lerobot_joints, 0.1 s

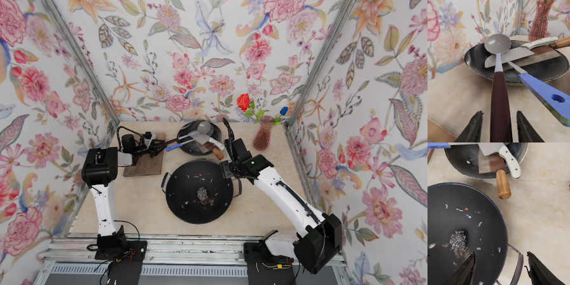R joints 32 75 68 -50 6 9, 295 -144 203, 53 19 -82, 35 -94 0, 64. L joints 7 132 71 40 66 19, 515 215 76, 49 -86 -15, -87 -50 0, 39. Camera -124 -72 875, 64 0 -77, 1 -100 1
{"right_j1.pos": 31.8, "right_j2.pos": 74.7, "right_j3.pos": 68.2, "right_j4.pos": -49.6, "right_j5.pos": 6.4, "right_j6.pos": 9.3, "right_grip.pos": 68, "left_j1.pos": 6.9, "left_j2.pos": 131.7, "left_j3.pos": 70.7, "left_j4.pos": 39.8, "left_j5.pos": 65.8, "left_j6.pos": 19.1, "left_grip.pos": 42}

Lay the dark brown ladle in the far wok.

{"right_j1.pos": 31.8, "right_j2.pos": 74.7, "right_j3.pos": 68.2, "right_j4.pos": -49.5, "right_j5.pos": 6.4, "right_j6.pos": 9.3, "right_grip.pos": 68, "left_j1.pos": 7.5, "left_j2.pos": 131.2, "left_j3.pos": 70.1, "left_j4.pos": 38.4, "left_j5.pos": 66.1, "left_j6.pos": 20.0, "left_grip.pos": 42}
